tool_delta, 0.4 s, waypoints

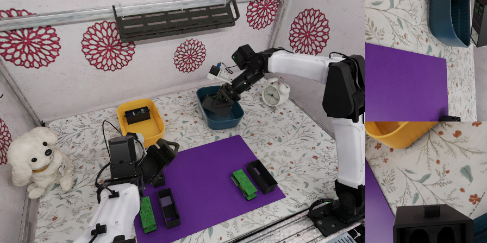R 123 505 624, -72 68 -9, 20 33 92, 44. L -43 518 389, 53 45 72, 53 -84 14, 84. Camera 651, 0 69 72, 100 0 0

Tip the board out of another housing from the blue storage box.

R523428504526540561456 L488546524449491473501
